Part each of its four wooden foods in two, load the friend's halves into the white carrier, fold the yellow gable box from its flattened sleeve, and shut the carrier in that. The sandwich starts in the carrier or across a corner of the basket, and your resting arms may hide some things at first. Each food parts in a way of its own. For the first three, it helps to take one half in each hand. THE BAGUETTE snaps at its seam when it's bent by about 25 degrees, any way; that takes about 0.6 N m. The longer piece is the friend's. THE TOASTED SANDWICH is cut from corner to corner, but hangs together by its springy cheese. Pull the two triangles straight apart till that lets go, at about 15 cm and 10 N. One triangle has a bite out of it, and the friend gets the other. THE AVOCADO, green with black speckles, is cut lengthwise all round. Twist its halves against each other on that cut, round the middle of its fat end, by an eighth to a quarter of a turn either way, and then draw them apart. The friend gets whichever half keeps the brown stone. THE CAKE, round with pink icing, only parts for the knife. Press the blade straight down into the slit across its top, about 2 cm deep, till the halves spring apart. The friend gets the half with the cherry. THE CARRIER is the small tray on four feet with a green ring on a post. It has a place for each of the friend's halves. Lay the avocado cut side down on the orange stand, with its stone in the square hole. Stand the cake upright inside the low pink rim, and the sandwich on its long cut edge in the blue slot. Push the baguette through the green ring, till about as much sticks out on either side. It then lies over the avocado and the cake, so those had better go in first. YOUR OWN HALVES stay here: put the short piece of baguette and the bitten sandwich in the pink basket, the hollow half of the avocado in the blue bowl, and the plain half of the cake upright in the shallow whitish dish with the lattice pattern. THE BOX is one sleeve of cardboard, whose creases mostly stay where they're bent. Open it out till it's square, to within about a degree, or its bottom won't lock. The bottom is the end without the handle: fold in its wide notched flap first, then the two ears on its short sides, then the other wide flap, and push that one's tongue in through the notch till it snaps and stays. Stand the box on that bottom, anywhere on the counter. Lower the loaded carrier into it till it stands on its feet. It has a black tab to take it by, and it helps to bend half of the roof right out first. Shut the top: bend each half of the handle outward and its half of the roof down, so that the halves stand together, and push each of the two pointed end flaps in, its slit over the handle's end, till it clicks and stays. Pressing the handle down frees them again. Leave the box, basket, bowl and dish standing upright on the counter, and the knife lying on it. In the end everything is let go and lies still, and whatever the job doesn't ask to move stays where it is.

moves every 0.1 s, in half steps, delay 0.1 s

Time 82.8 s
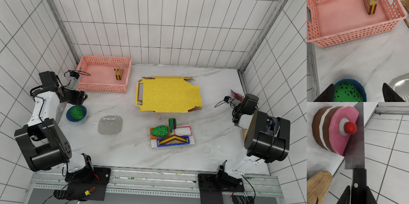C556 R630694382557547567526412540020 L407676385520577561595501468074

R491496487515496511490
R488502497508494508490
R488512497504496508490
R488520493500496508490
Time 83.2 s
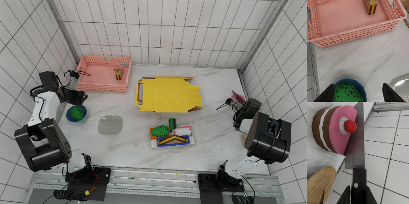C556 R631695380556545569528411535020 L407676385520577561595501468074

R487530487494498508490
R487528487492498508490
R487536483489498511490
R487540481487498511490
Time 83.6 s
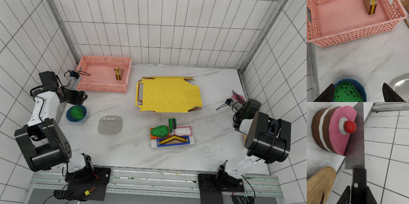C556 R631695380556544570528410535020 L407676385520577561595501468074

R487544479485498511490
R486550475481498511490
R486556471479500511490
R486560469475500512490
R486560469475500512490
R486556469477500511490
R486554471477500511490
R486554471479498511490
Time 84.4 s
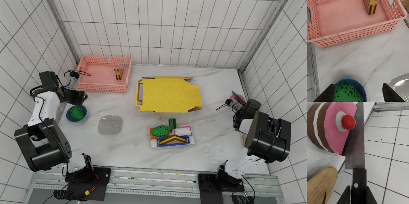C556 R631695379557545569528411535020 L407676385520577561595501468074

R486554471479498511490
R486554471479498511490
R486554471477500511490
R486554471479498511490
R486552471479500511490
R486554471479498511490
R486552471479500511490
R486554471479498511490
R486554471479498511490
R486554471479498511490
R486554471479498511490
R486554471479498511490
R486552473479500511490
R486552473479500509490
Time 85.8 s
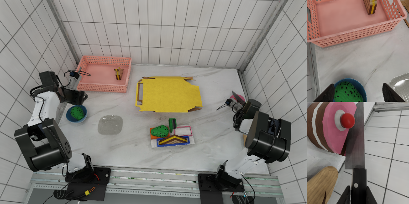C556 R631696379556545569528411535020 L407676385520577561595501468074

R486550473479500509490
R489526485488500505490
R492504496496500502490
R492478498498500500490
R494452498
R494428498
R496406504
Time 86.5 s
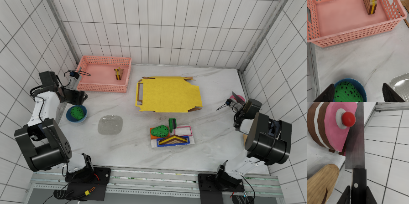C556 R631695378556548568529412538020 L407676385520577561595501468074

R490420537513508517490
R484428571526518536490
R480416605543530547490
R471412622551538555490
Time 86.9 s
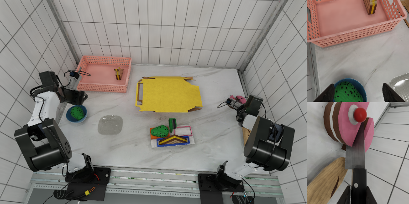C556 R629696377552562559541422546020 L407676385520577561595501468074

R467418618554546559490
R465422614552552561490
R463428612554554561490
R463430614556558559490
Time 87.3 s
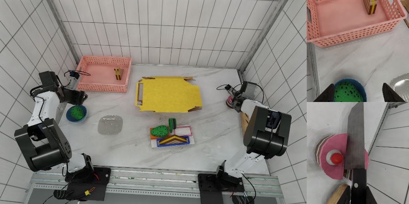C556 R623695389545572553569435531020 L407676385520577561595501468074

R465434614558560559490
R465438618558560557490
R467442622562562556490
R465446624562562556490
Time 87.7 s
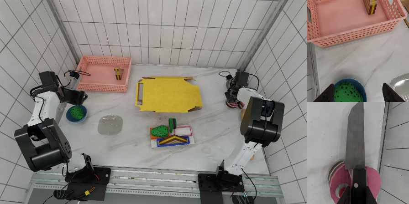C556 R618698399540579547588453503020 L407676385520577561595501468074

R460452627564560558490
R460456629564560558490
R459472617557554553490
R465474612555548547490
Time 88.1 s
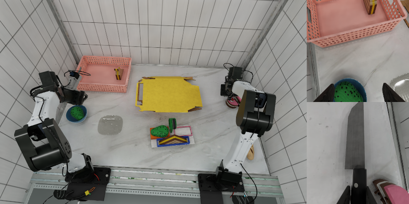C556 R613704410534583545593476473020 L407676385520577561595501468074

R476468594552536531490
R485460585549524519490
R488464573543514511490
R490472567539508508490
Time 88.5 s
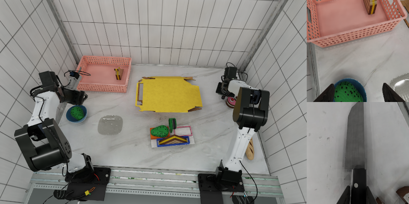C556 R611709415531583546589491456020 L407676385520577561595501468074

R490480561534504506490
R487488557530502504490
R487496553528502504490
R487504547526502504490
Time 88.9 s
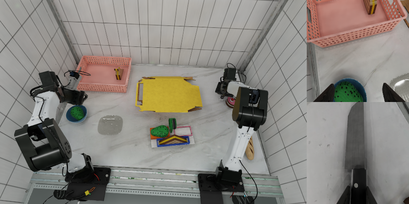C556 R611711417532581550588494454020 L407676385520577561595501468074

R484498539522500505490
R484494535518500505490
R484490531516500505490
R482488529514500505490
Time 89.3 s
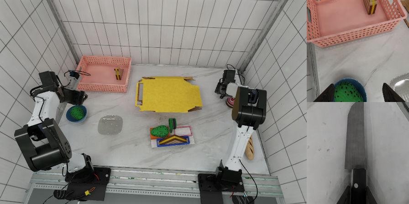C556 R612712419532579553588495453020 L407676385520577561595501468074

R482488529514500505490
R482488529514500505490
R482488529514500505490
R482488529514500505490
R482488529514500505490
R482488529514500507490
R484486527512500505490
